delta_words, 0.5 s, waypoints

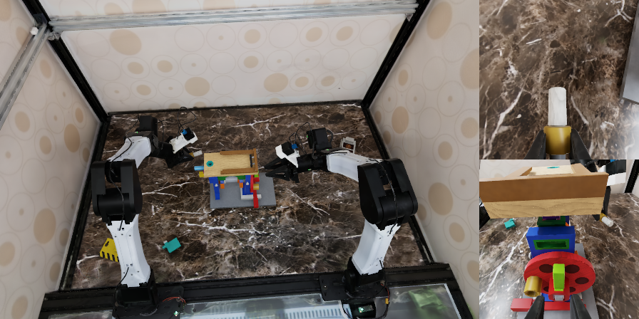R 97 802 473, -96 26 -8, -6 6 100, 22. L -189 869 577, 64 71 29, 41 1 -91, 21. Camera 927, 0 84 54, 100 0 0

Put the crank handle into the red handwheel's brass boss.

R right 0 L right 105 up 165 near 22 tipaway 9 cw 7 tipright 13 close 21
